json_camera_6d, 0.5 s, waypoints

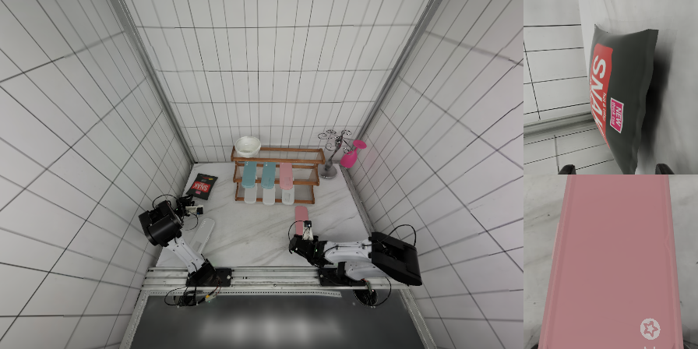R 222 331 868, 3 -8 100, 100 4 -3, 73. L -415 148 966, 22 -46 86, -7 87 48, 46. Camera 889, 0 -65 -76
{"right": {"position": [0.222, 0.331, 0.868], "rotation": [0.034, -0.996, -0.082, 0.999, 0.037, -0.032], "gripper": 0.073}, "left": {"position": [-0.415, 0.148, 0.966], "rotation": [0.973, 0.166, -0.158, -0.070, 0.872, 0.484], "gripper": 0.046}}

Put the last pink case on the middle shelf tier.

{"right": {"position": [0.229, 0.299, 0.832], "rotation": [0.040, -0.996, -0.085, 0.998, 0.044, -0.046], "gripper": 0.050}, "left": {"position": [-0.415, 0.147, 0.966], "rotation": [0.973, 0.166, -0.157, -0.070, 0.872, 0.484], "gripper": 0.046}}
